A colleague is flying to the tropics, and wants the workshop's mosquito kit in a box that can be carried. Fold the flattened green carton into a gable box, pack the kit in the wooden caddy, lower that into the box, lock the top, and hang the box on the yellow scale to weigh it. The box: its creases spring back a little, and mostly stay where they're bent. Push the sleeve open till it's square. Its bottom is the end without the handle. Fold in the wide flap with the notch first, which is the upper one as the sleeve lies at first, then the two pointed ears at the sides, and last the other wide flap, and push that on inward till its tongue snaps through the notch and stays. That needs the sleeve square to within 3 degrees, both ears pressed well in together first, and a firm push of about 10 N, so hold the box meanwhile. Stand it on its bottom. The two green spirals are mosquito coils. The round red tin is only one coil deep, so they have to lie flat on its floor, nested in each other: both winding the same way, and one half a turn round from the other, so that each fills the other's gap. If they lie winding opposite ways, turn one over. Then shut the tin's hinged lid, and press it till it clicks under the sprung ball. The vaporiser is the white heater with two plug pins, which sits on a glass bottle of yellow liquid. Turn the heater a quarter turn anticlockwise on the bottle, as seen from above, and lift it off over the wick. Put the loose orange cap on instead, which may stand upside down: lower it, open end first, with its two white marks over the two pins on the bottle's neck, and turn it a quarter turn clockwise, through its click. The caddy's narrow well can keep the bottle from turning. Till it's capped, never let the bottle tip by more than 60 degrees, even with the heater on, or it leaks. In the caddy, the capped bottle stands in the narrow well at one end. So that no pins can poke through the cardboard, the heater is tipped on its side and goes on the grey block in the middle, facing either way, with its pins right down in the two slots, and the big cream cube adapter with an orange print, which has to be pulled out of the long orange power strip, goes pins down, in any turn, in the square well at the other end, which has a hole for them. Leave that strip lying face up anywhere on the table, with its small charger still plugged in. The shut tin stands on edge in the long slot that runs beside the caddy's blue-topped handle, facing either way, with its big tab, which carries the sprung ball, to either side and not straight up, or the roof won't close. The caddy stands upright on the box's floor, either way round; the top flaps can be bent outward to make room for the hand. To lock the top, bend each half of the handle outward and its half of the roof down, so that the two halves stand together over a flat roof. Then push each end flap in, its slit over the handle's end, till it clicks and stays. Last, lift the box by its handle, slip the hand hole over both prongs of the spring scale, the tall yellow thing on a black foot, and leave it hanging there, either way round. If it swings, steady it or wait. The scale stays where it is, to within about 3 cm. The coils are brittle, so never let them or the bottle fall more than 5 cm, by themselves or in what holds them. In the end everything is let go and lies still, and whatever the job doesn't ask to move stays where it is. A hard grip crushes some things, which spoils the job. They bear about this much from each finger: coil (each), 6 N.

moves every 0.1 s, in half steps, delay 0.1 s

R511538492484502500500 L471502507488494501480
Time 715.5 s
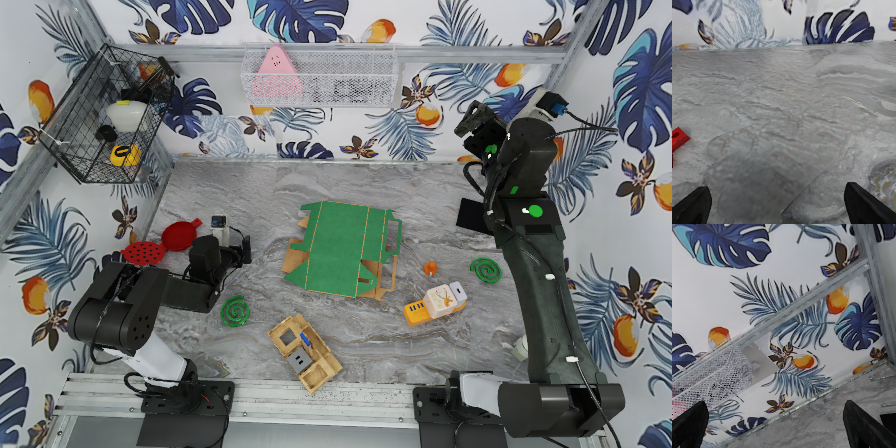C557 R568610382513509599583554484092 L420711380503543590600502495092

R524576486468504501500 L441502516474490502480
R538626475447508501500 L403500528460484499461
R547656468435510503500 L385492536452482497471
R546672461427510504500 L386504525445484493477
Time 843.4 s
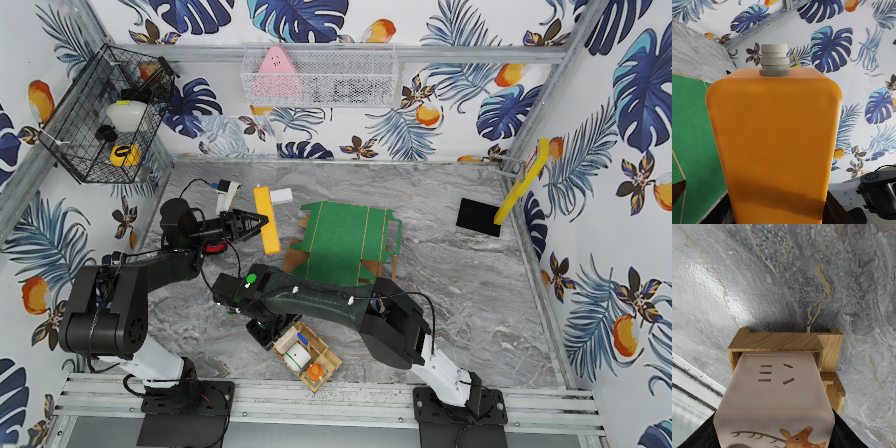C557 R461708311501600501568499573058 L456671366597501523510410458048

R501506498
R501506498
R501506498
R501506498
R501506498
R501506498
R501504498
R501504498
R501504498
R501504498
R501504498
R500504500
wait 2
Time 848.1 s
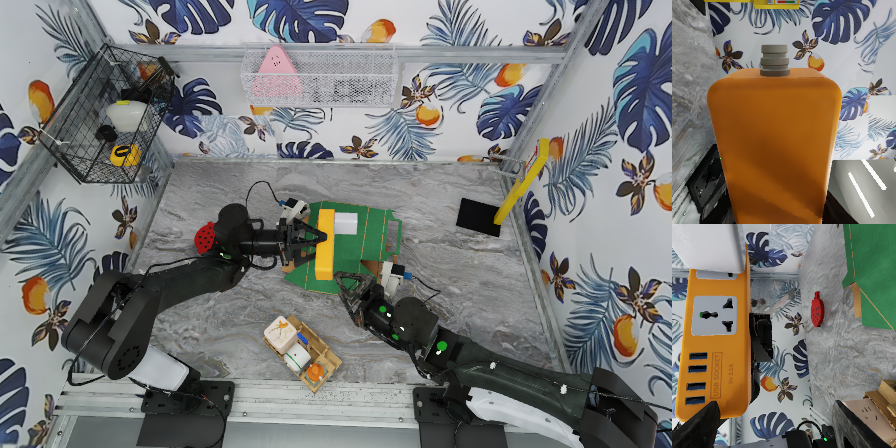C557 R496674327426513566510599492077 L491665345600500498500400502048

R500436500515500519500 L499514493
R502442501513500518500 L499512493
R502456501509500512500 L501506494
R500478500505500507500
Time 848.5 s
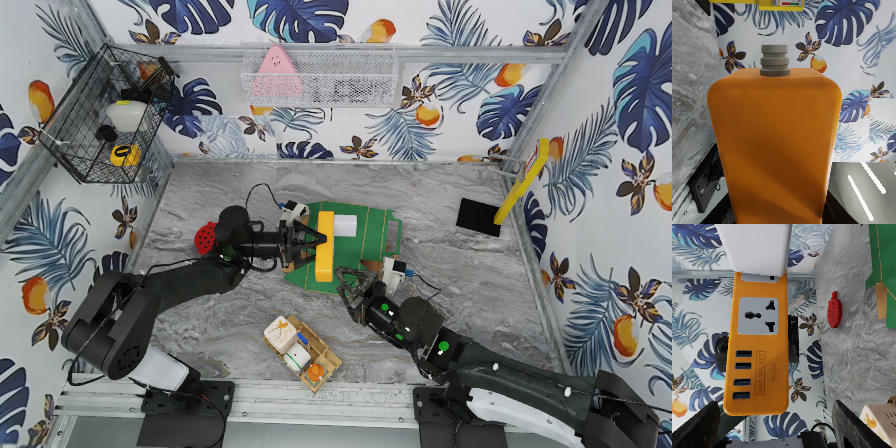C557 R496667327425505567503600496077 L490667345600501498501400504048

R500494500
R500504500
R500510500
R500510500
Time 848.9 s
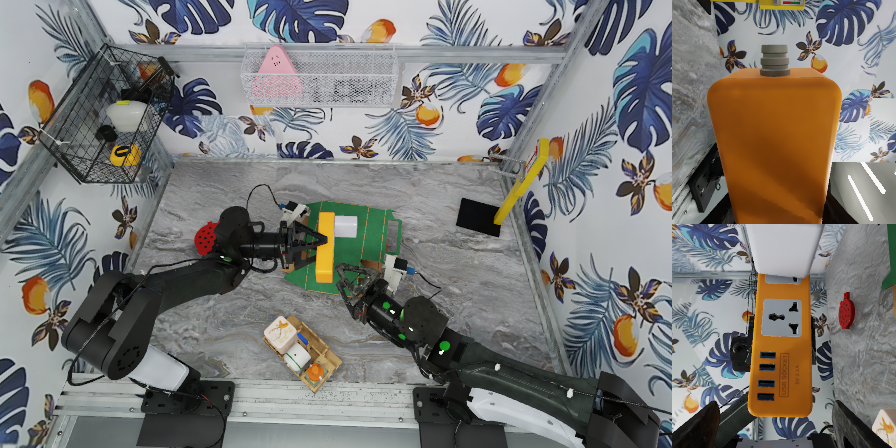C557 R496664327425501567500600498077 L491667345600501498501400504048

R500510500
R500510500
R500510500
R500508500
R500508500
R500508500
R493510517496500495500
R488510530493500496500
R488504527
R480490521
R477476513502496508500
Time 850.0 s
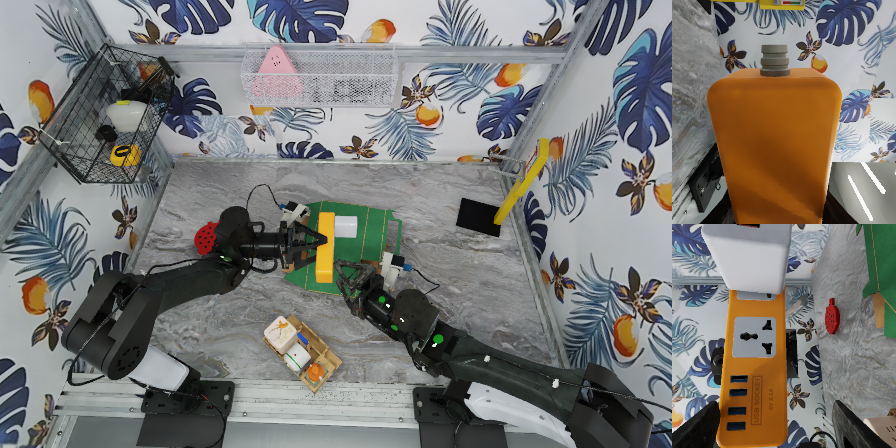C557 R495669332427508568505600494077 L491667345600501499501400504048

R472474514503496506500
R473470508503494506500 L503498495
R476472507503494506500 L507496488501506498490
R475474505503494506500 L509496482501510498490
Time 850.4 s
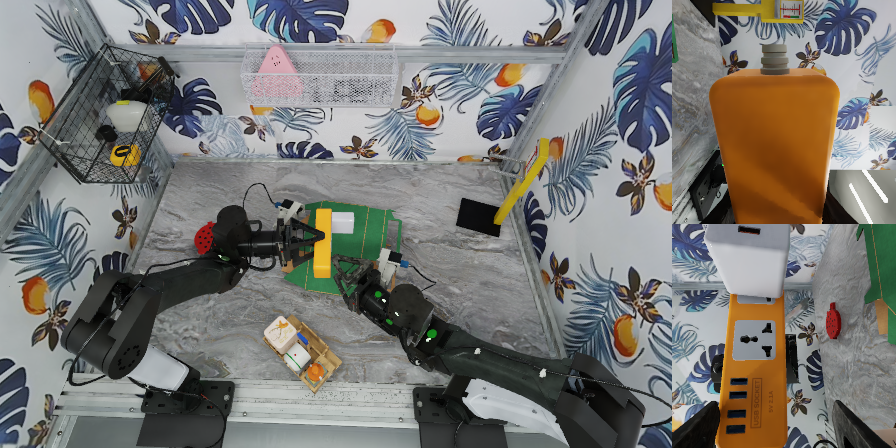C557 R494669335428507569504600494077 L489667347600501502501400504048

R474480506503494504500 L506498485501508498490
R478480507504496505500 L495500502
R480480507504496505500 L493500510
R485482503504496505500 L493502508
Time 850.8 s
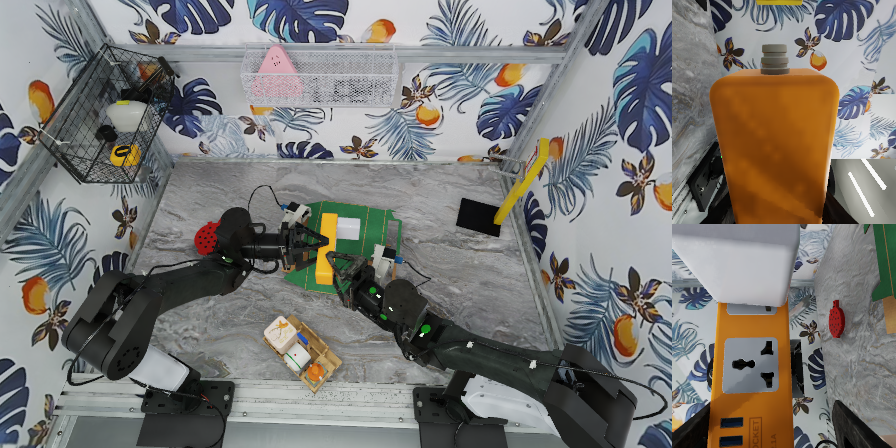C557 R491668336427507568504600494077 L492667344600500497500400503048

R490482501503496504500 L496502507
R492482498 L496504507
R492484498 L496504507
R493484496503498504460 L497504505
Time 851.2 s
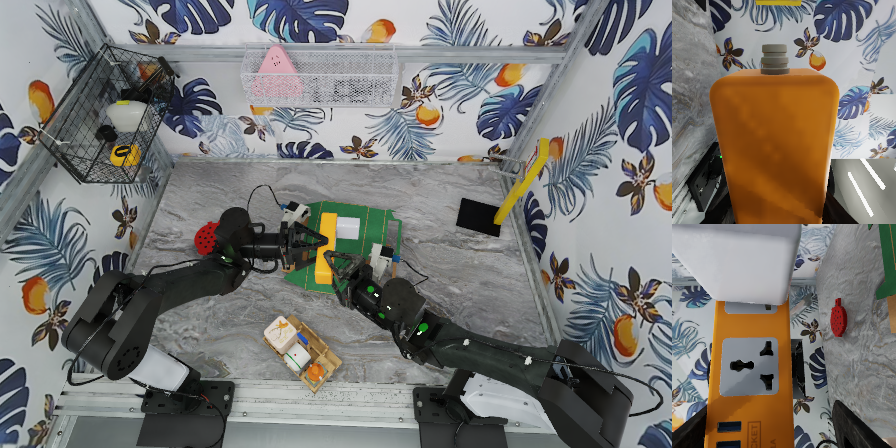C557 R490668336427506568503600494077 L491666344600500497500400503048

R495484497503498504460 L501504503
R498498499500500500479
R499508497497500496489
R500508500497500496489
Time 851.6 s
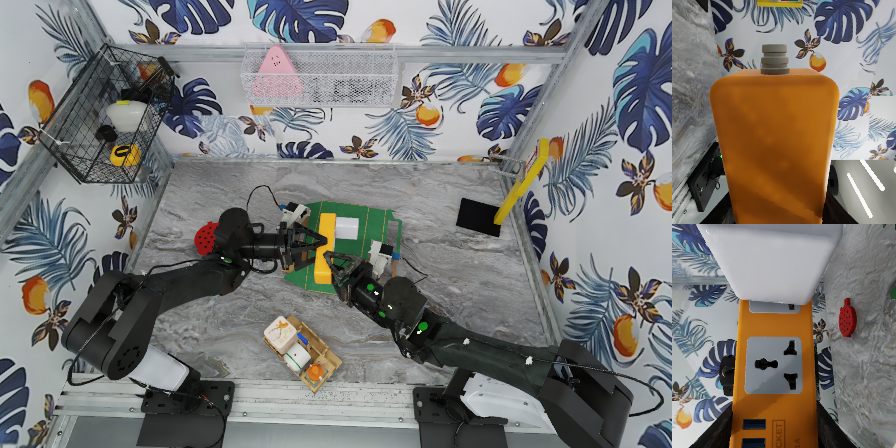C557 R489665337426503567500600496049 L491667344600500497500400504048

R500508500497500496489
R499508497
R500508500
R500508500
R499508497
R499508497
R499508497
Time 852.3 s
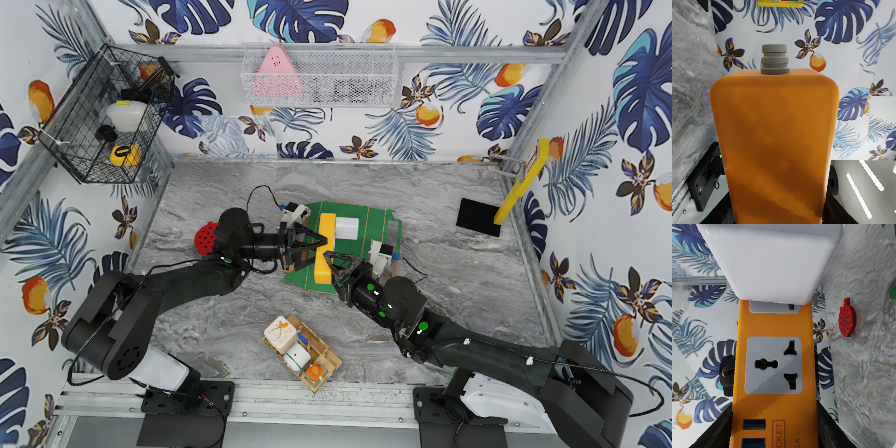C557 R489665337426503567500600496049 L491667344600500497500400504048

R498508499
R498506499
R500508500
R498508499
R500508500
R500508500
R500508500
R500508500 L499500502502498501524
R498508499 L498500504502498501524
R500502500 L499500502500498500516
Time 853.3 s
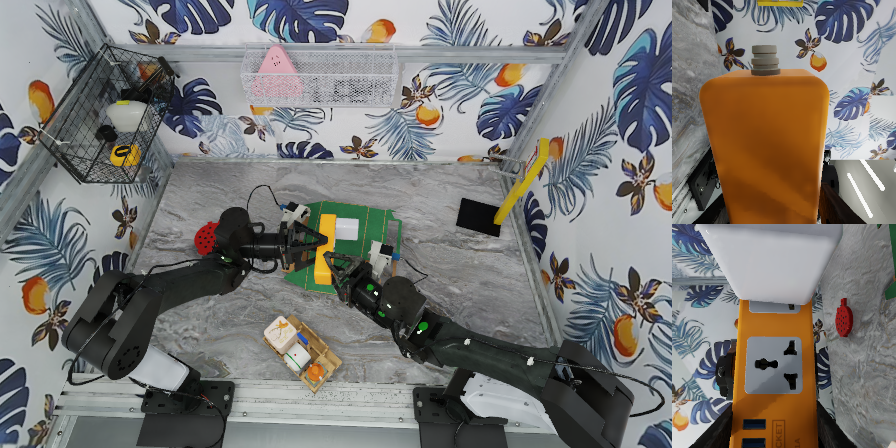C557 R489667337427506568503600494049 L491667344600500497500400504063

R500484500503500506490
R500484500504500509490 L462496502
R500484500504500509490 L425498505
R533488481503504504490 L391520530505480512495
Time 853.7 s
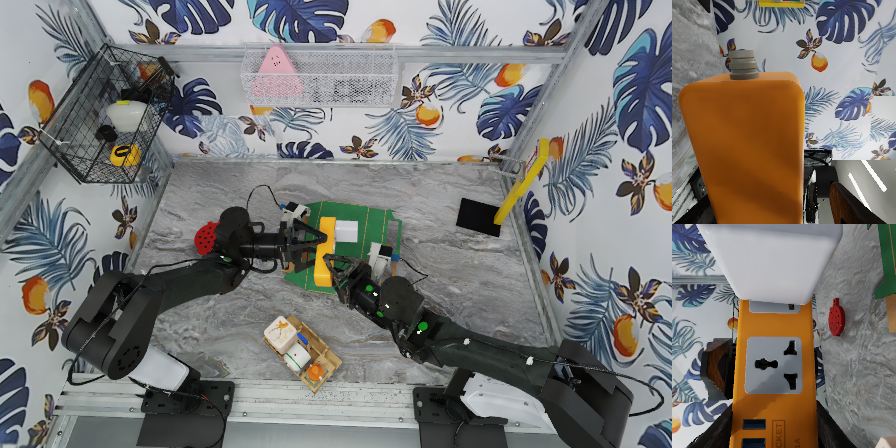C557 R489668336426508567505600494049 L489667346600501498501400503072

R567496464499508497490 L376540540511466526495
R608512472493526480490 L380570546510458544490
R628514494490542467490 L388604556504452556493
R639538516485554451490 L388624565496454571490
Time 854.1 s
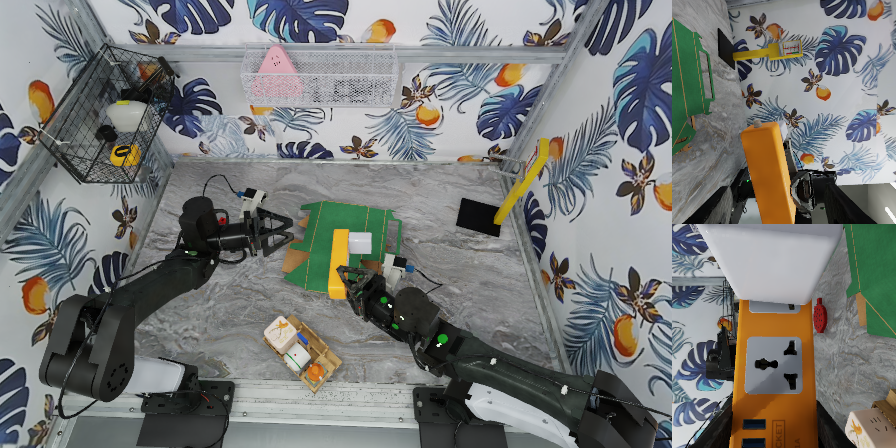C557 R499671331429515569511599489049 L469667357597509522512401490062

R647566522477560438490 L386630564493458580493
R656566523475562432490 L380626558488470589491
R661554517475560432490 L378634553481478594494
R665546509475558432490 L375642542470490598493
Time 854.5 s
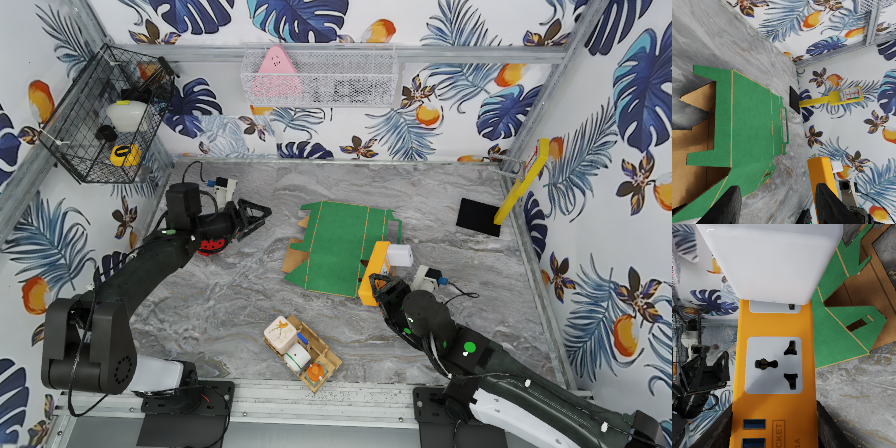C557 R519683331457544579536588470049 L450677374578540548550414490051

R665546502474556434490 L373642529463500598500
R664546495472552433490 L374634519457514597495
R662544490470548434490 L373626509450524593500
R660544486465544431490 L376620499441534589500
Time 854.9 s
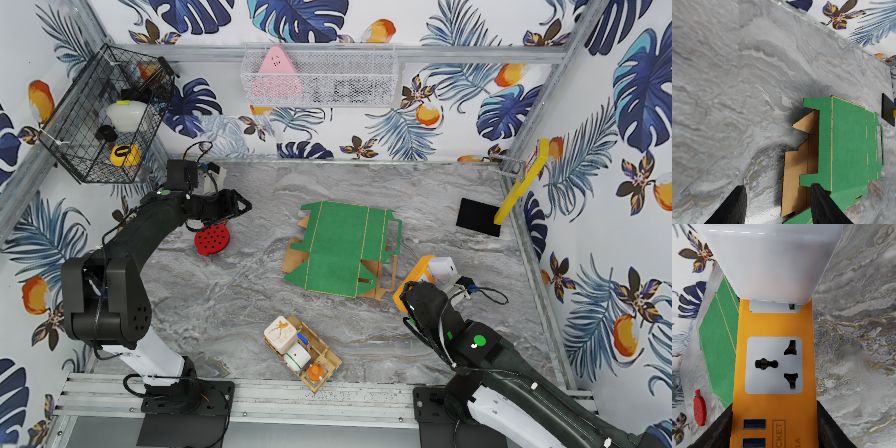C557 R542695330495567574552565444049 L431691389548574547585447496044

R654540483462540432490 L377614488433540582500
R649538480459536433490 L383608478428544575500
R647536479456532433490 L386600466423546567500
R629538483462526441490 L418594446431536549500
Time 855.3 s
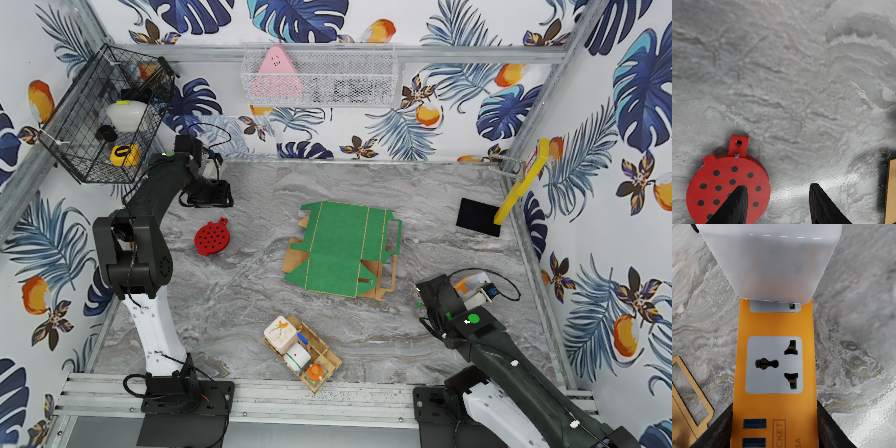C557 R565707325532581549553528420049 L412703401517595527598487486043

R615542485468522446490 L445590429440526531500
R578542494484512462490 L475568416450514516500
R549536506499506472490 L490544431463506505500
R529518518510504481490 L497528446472500501500
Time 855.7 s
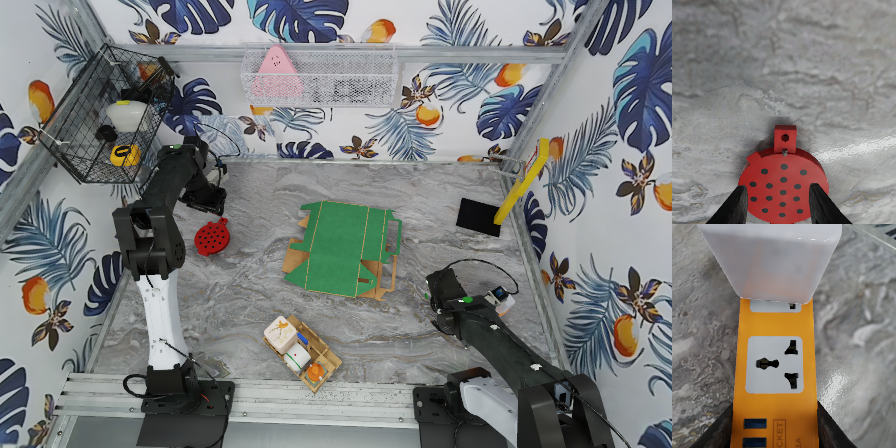C557 R578718320551582525548497412049 L403712400500600509596502474043

R524504522516504483490 L501526451476498498500
R520502518514506487490 L505526453477496497500
R519504510511506488490 L507526454476496494500
R520508506507506488490 L506524455478496495500
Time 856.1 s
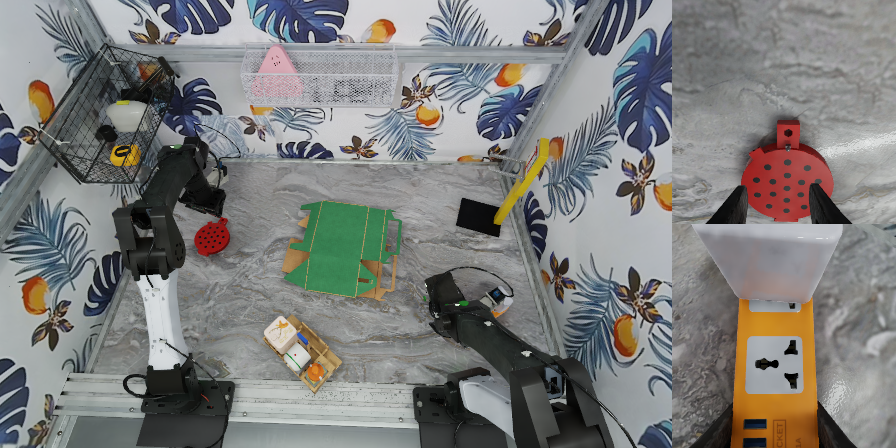C557 R579721322554579528549498413049 L402712399499600507596503472043

R518510501505506491490 L505524462480496496500
R516510495502504492490 L504518472486496497500
R513510489500504496490 L502512483492496498500
R512510486497504496490 L502506492
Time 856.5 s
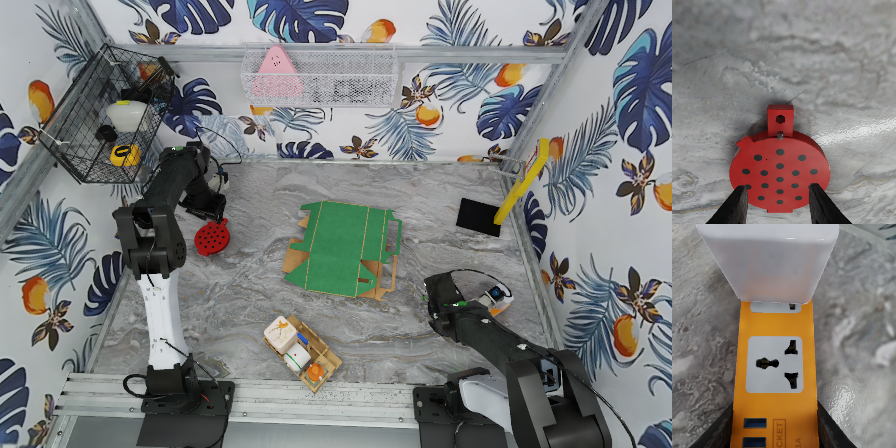C557 R580722324556577531549500413049 L403715394499600499596500473043

R510510485497506496490
R510510485497506496490 L503498504
R510510485497506496490 L503496504
R509510484496504498490 L503496504
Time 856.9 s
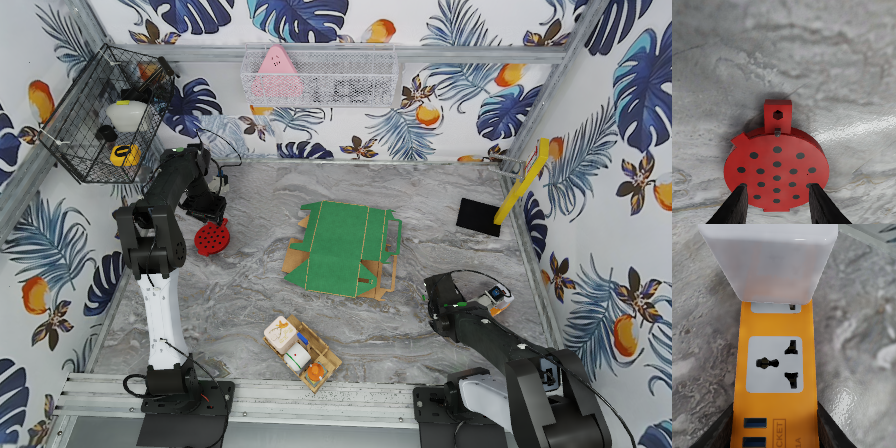C557 R581722325557576532549500413049 L403716393500600497597500474043

R507510483494504499490 L501496503
R507510483494504499490 L501496503
R507510483494504499490 L501496503
R507510483494504499490 L501498503
R507510483494504499490 L501496503
R507510483494504499490 L501496503
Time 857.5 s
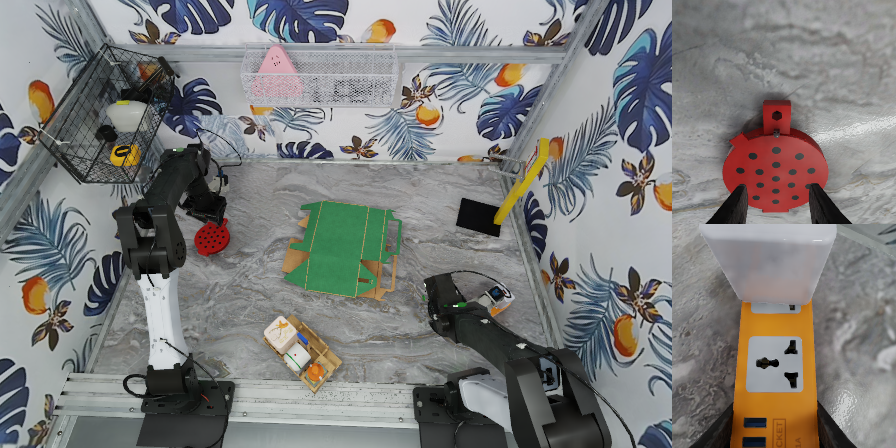C557 R581722325557575532548501413049 L403716393500600497597499474043

R507510483494504499490 L501496503
R507510483494504499490 L501496503
R507510483494504499490 L501496503
R507510483494504499490 L499496502
R507506488494504499525 L505510521501504498500
R507502492494504499525 L510524540
R506498494496504500518 L514538555501506498500
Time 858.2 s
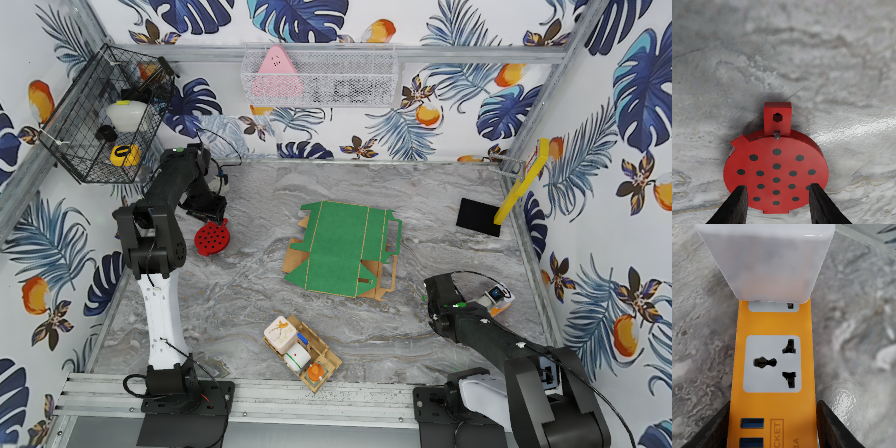C557 R581722324557576531548499412064 L403716395500600498597499474043

R504492502 L514552551498508499500
R490470497 L513554523494508499500
R478448490 L513546505494506499500
R473430490 L513534498496506500500
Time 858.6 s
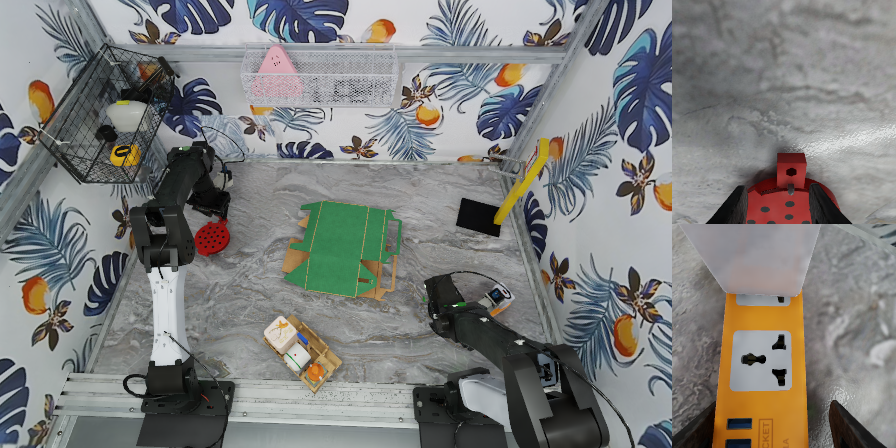C557 R580722323557577529548497412073 L403722403500600500596500473043

R478426490505506498500 L510532499496506498500
R490436485502508496500 L510532499496506500500
R497448480498508495500 L509528500
R501452485499508493500 L508528498
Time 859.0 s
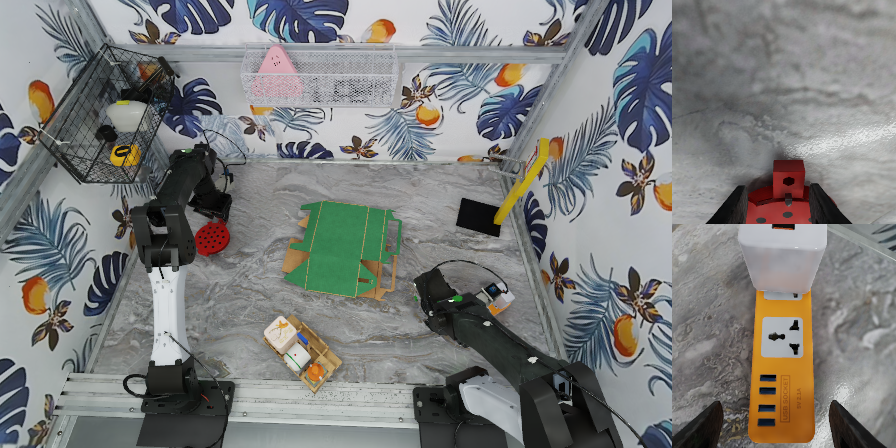C557 R575714323555578531549500413073 L403724403501600499596499473043

R503452490502506492500 L508528498
R503454495504506493500 L509528496496504500500
R504456497506506494500 L509526496496504500500
R504456500507506495500 L509524496496504500500
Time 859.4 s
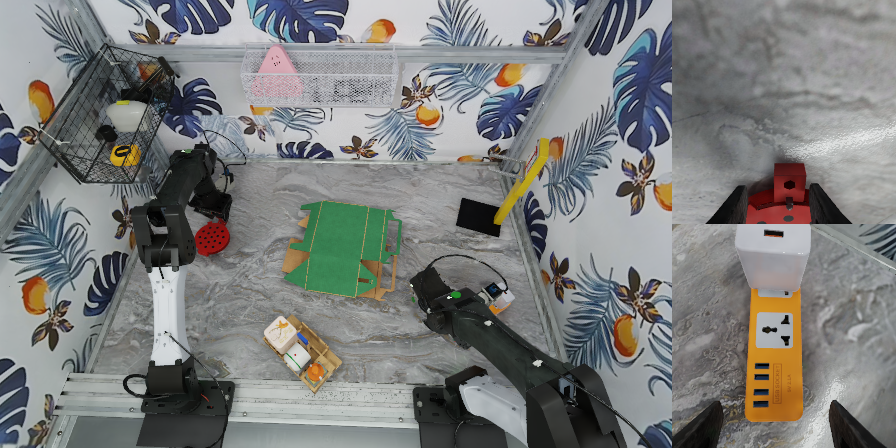C557 R574711321555578528548497412073 L403725403501600500596499473043

R504456502507504495500 L509520496
R504458502508504493500 L508518498
R505464503507502492500 L505516496
R507468504507504492500 L502510496
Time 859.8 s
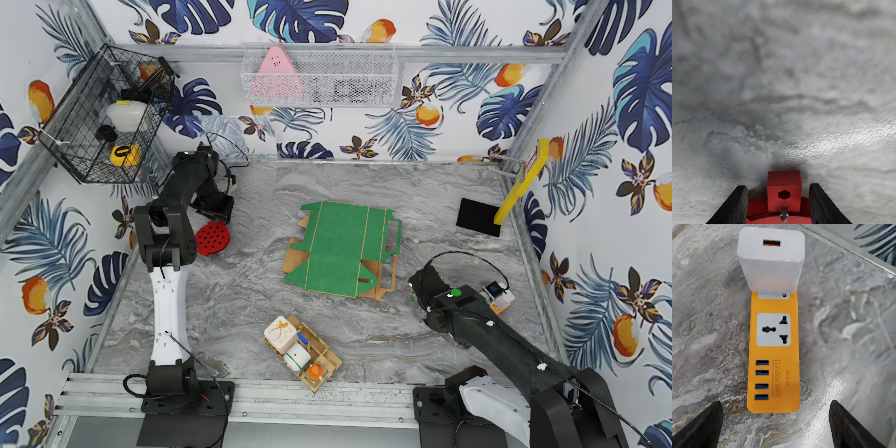C557 R573709320555578528548497412073 L405727403501600499596499471043

R509470505507504495500
R508472507507504495500
R507472508508502493500
R505472507508502493500
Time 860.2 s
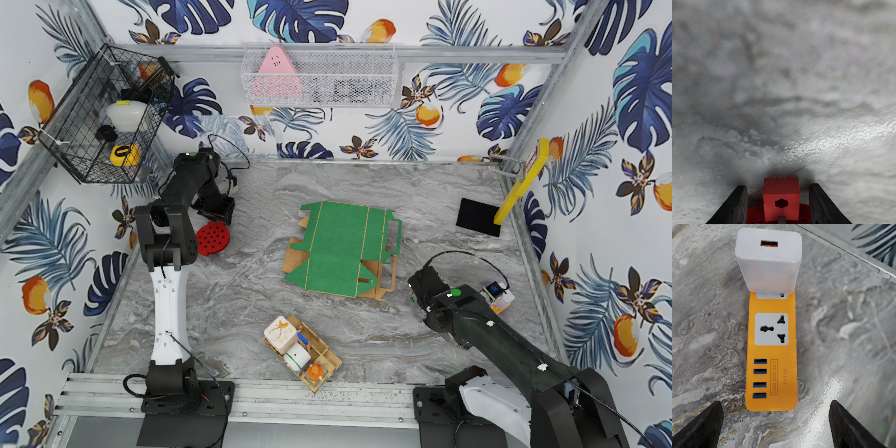C557 R574708320556578527547497412073 L405728402501600498596499471043

R505476507507502495500
R505484503505502496500
R504494500
hold
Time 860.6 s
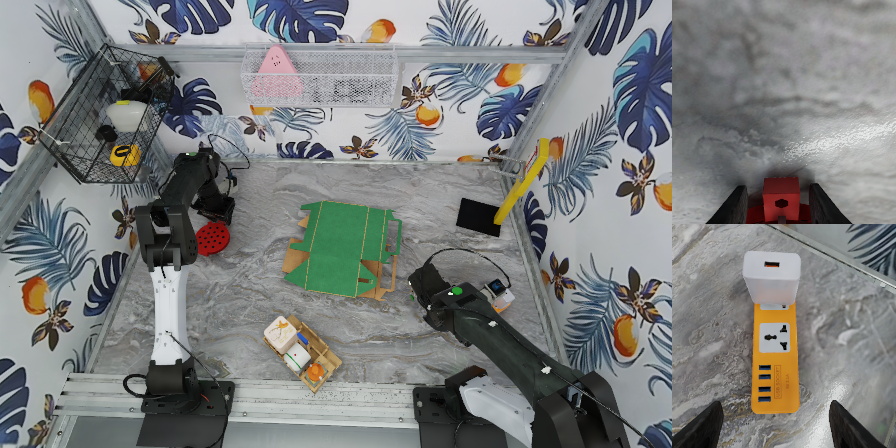C557 R574705321558576529546498411073 L405728402501600498596499471043

hold
hold
hold
R474478506501490510500 L499498502500500500468
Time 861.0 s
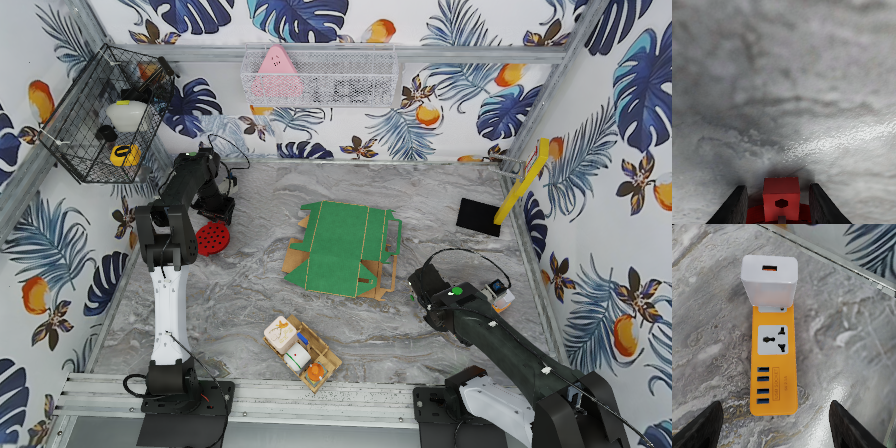C557 R575705321559576529546498411073 L405728402501600498596499471043

R449454514505480516500 L499498502500500500468
R409432526508466532489 L499498502500500500483
R384428526508456541489 L499498502500500500490
R366434521505448546486 L502462501501500498490
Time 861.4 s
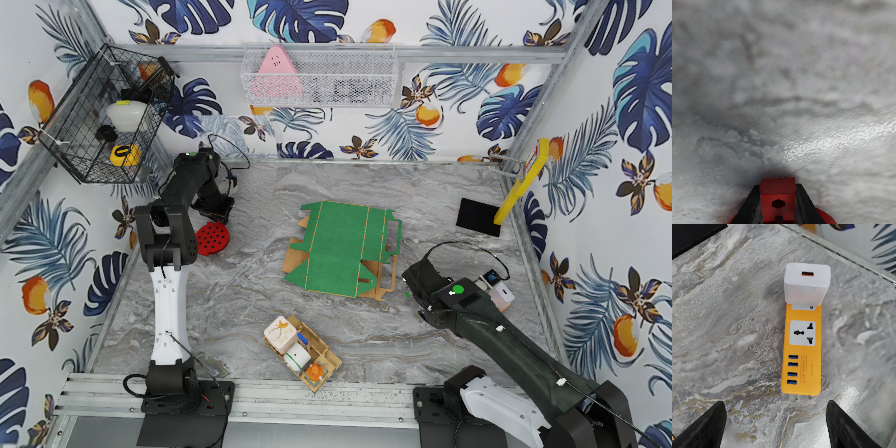C557 R566695325548577541556509418066 L405728402501600498596499471022

R358438515502442547492 L503426499501500498490
R353440512503438545490 L537410486506494489490
R347436513503434545493 L569410469508490481490
R343434513508430545492 L601422448507486474490
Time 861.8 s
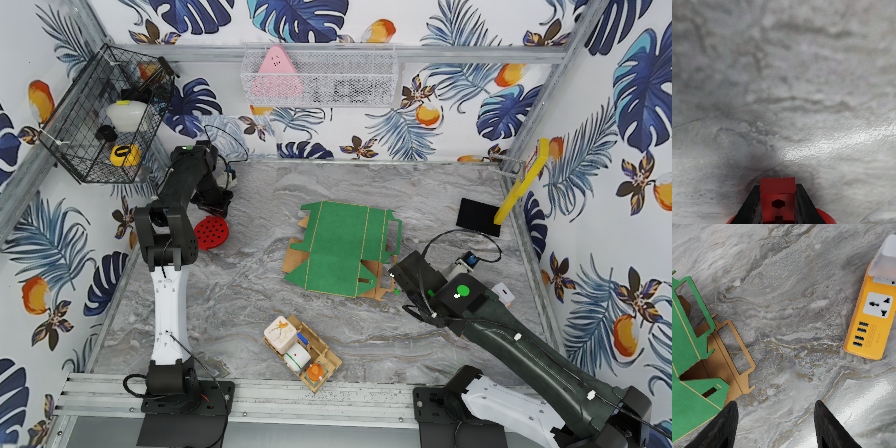C557 R545684328518582555573526437051 L406722403503600499596497472022

R336428514511428547495 L621408456517484468490
R328426512514426546500 L627400471523480465490
R323420509517422545500 L623398478525478461490
R330430513517428543500 L617406477522476459490
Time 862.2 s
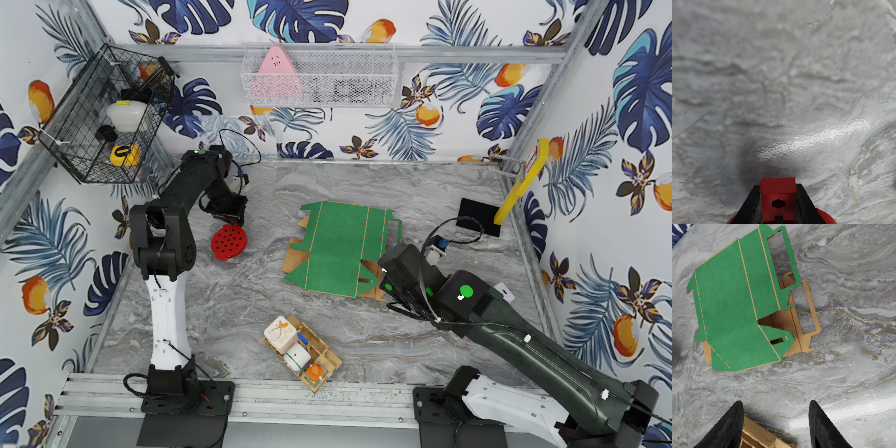C557 R524674330484579559582544464045 L424715393516599500596484476022

R339438513518434542500 L616414470516478458490
R372468522514452533500 L619416464511480458490
R398488529512466525500 L622414463510482456490
R430490524512478520500 L622412459507482454490
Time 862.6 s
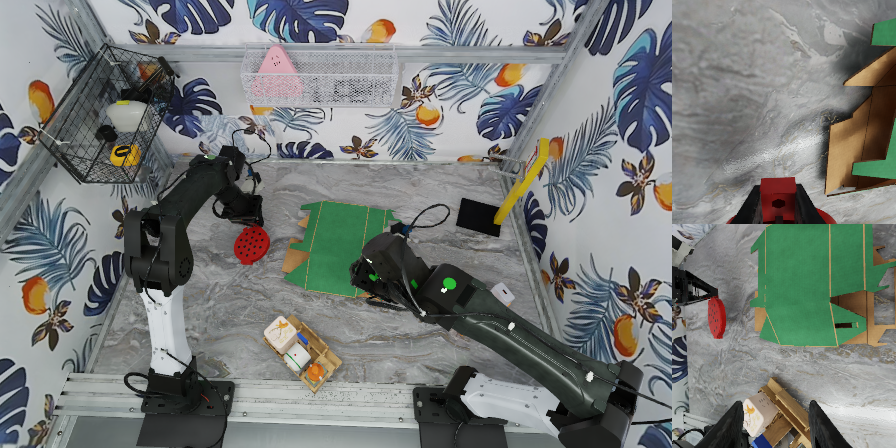C557 R506670332459573555582556486045 L441707386532595505594469484022

R451488515509484516500 L621408456504484454490
R467488507509488514500 L620408454501486453490
R472492505506488510500 L620408451496488452490
R476494503504488509500 L618408445492490452490
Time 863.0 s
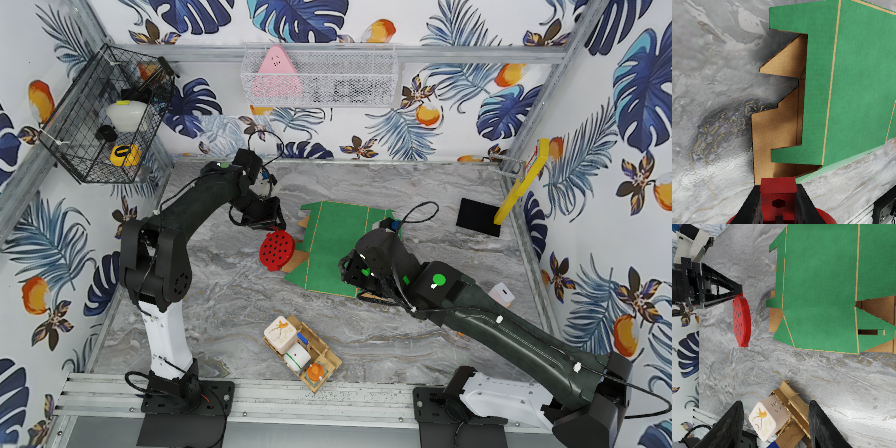C557 R502669334455570555580559491045 L459700378547588505588453490022

R477496501502490508500 L616408444490492451490
R480498503503492506500 L614406441487494452490
R487498502502494505500 L612406440487496452490
R492500502 L599410447488496455490
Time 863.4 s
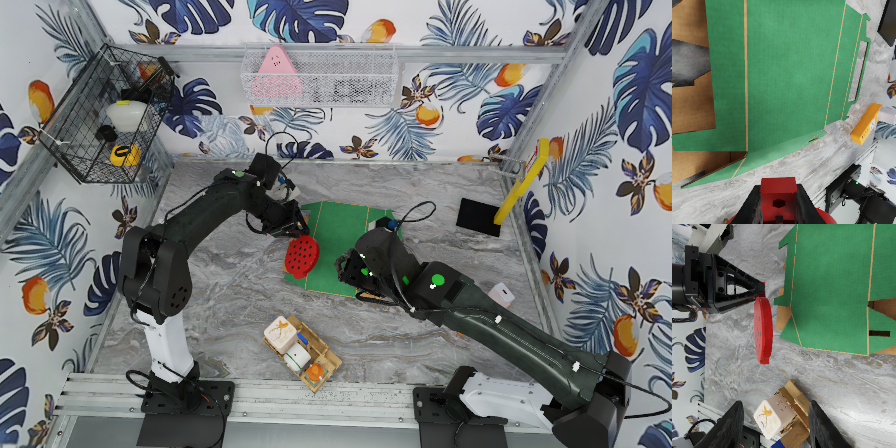C557 R499668334451568554579562494045 L476693369562579500579438496022

R496498503 L585414452491496459490
L555426473495496468490
L532436488502498476490
L516444495505498482490
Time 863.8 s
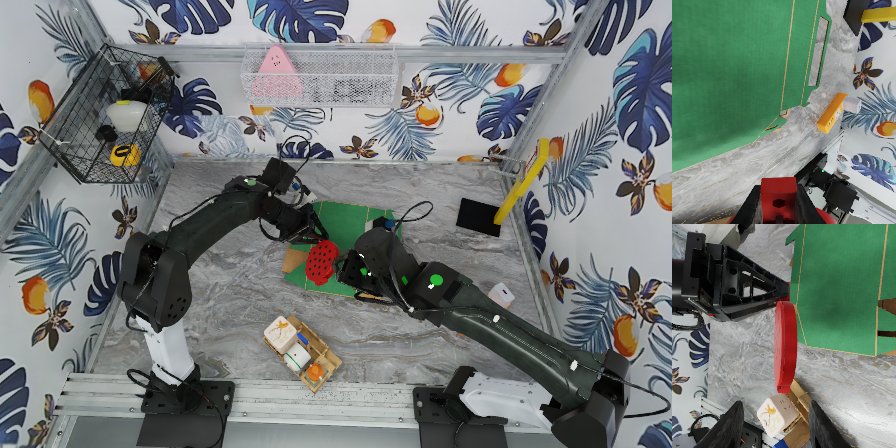C557 R498668334448567553578563496045 L487689362571570495570429503022

L511448497506500485490
L511450497506500485490
L511448497508500486490
L508452498508500486490
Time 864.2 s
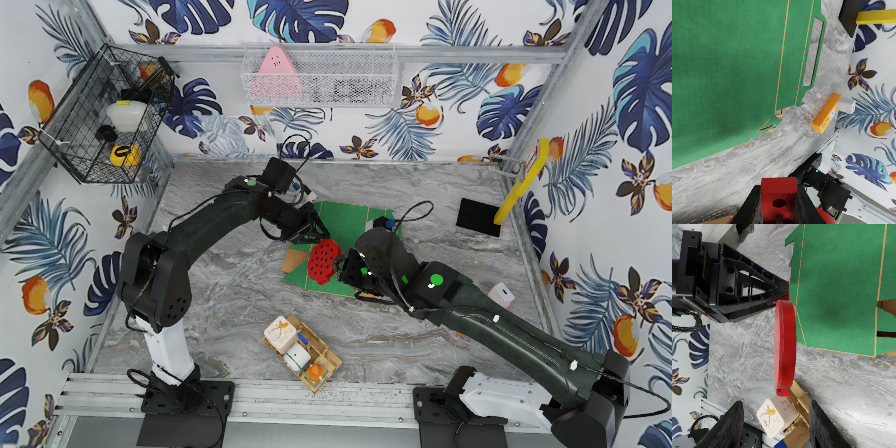C557 R498668335449567553578563496045 L488687362573569495569427504022

L506466497507500490490
L504484497503502495490
L502504501
L500514500
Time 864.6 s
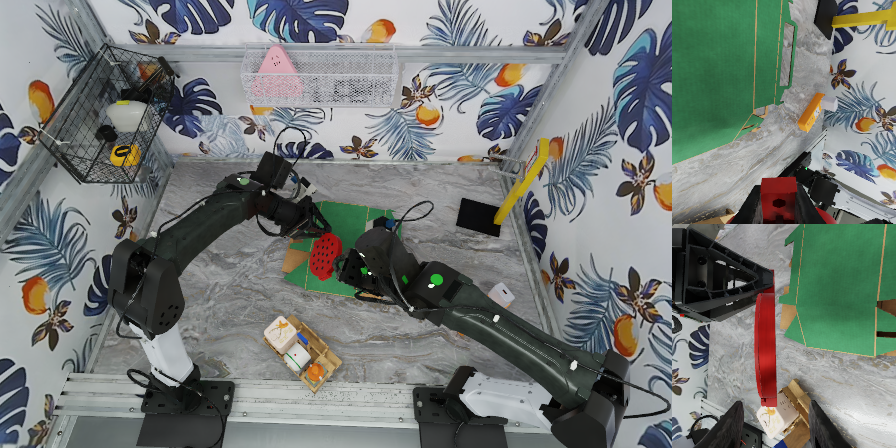C557 R498668335449567553578563496045 L489680362577564498564423501022

L500514500
L500514500
L499514502
L499514502
L500514500
L500510500
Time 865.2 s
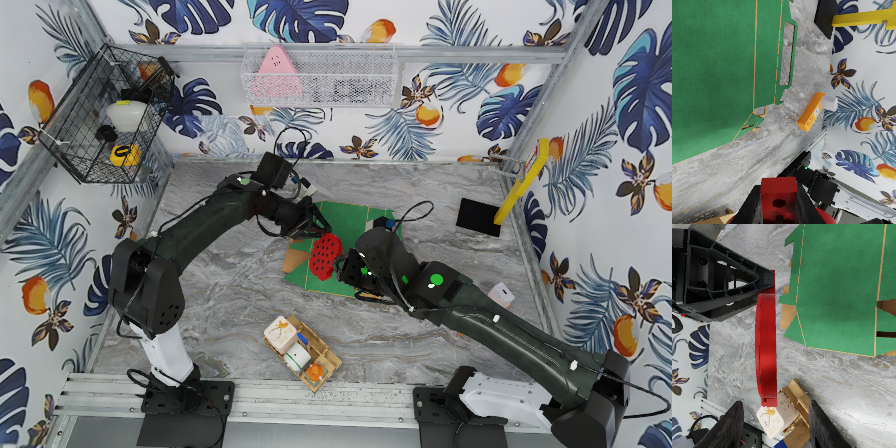C557 R498668335449567553578563496045 L489681362577564498564423501022

L498506499
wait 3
R492500511504502502500
R483504523505502503500
R478508529507502504500
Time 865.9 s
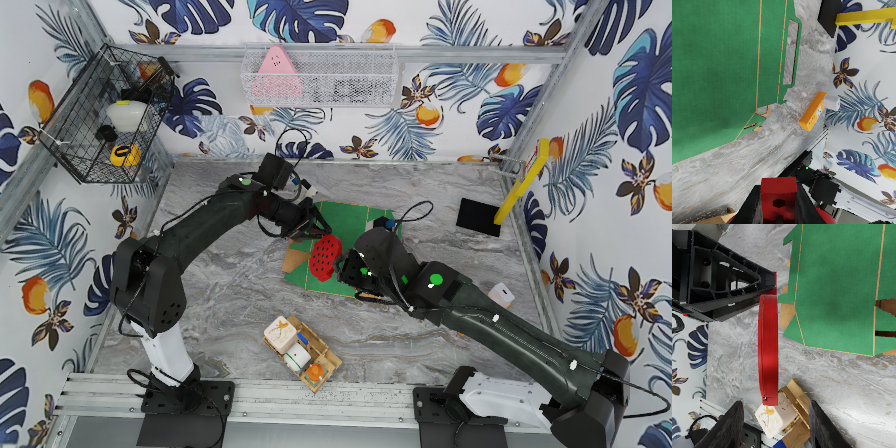C557 R498669335449568553578562496045 L489682362576565497565424502022

R475510530506500506500
R481504522506500506500
R483506518506500506500
R483510514505498503500
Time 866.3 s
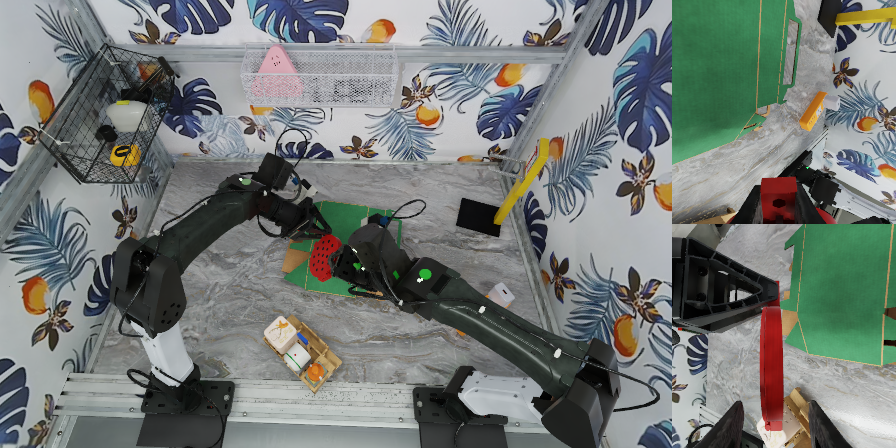C557 R496671338449567554578563495045 L489682362576565497565424501022

R483516514
R488516509
R488516509
R488516509
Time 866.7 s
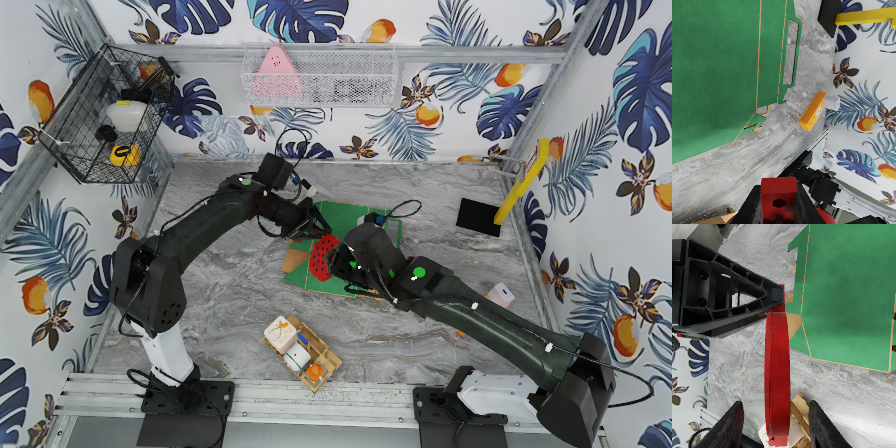C557 R494672340449566555577563496045 L489682362576565497565424501022

R487518511
R490518510
R492514507
R495510504
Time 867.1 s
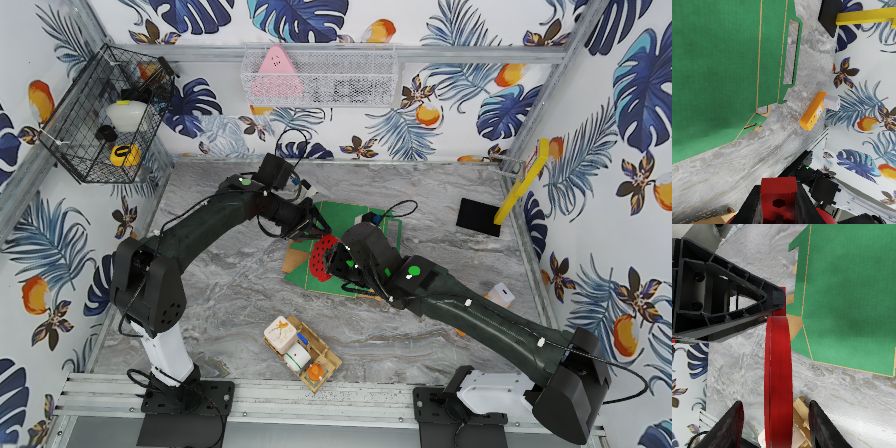C557 R492673341449566555577563496045 L489682362576565497565424502022

R496508503
R497510501
R496510500
R496510498
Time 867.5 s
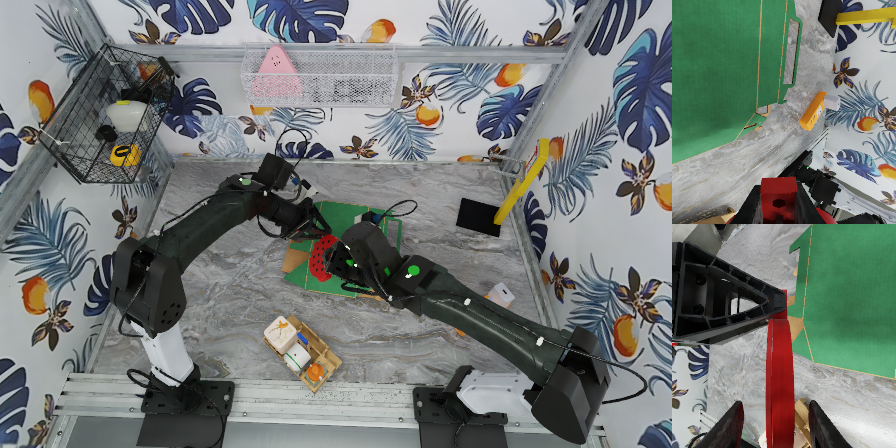C557 R492673342449565556577564496045 L489682362576565497565424502022

R496508498
R496504500
R496500500
hold
